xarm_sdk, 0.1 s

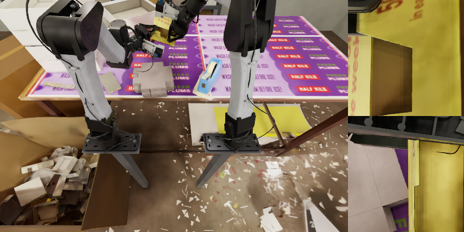R 414 9 207, 17 55 -82, 98 -20 6, 31. L 453 81 211, 75 -66 3, 19 17 -97, 43. Camera -244 -1 557, 57 -1 -82, 0 -100 1
right.set_servo_cartesian([414.4, 8.9, 206.7, 175.5, -34.8, 81.0])
right.set_gripper_position(283)
left.set_servo_cartesian([453.1, 80.9, 210.6, -88.2, 14.6, -130.9])
left.set_gripper_position(401)

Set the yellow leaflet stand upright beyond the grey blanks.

right.set_servo_cartesian([413.4, 11.5, 210.5, 174.0, -35.3, 81.7])
right.set_gripper_position(280)
left.set_servo_cartesian([453.1, 80.9, 210.7, -88.2, 14.6, -130.9])
left.set_gripper_position(355)
